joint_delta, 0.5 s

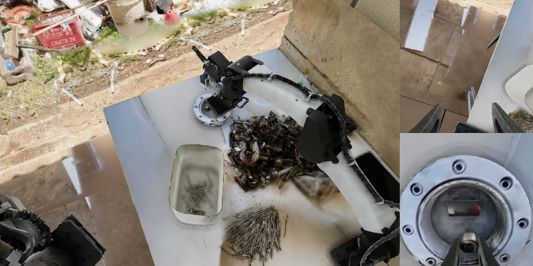R joints 17 154 145 -66 1 3, 546 -70 25, 24 6 -97, 23 -97 0, 22. L joints 34 76 97 -84 6 11, 237 372 309, 43 17 -89, 38 -93 0, 60. Camera 121 199 713, 46 -21 -86, -42 -91 0

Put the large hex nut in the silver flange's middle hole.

R505506509511495500478 L500500500500500500501
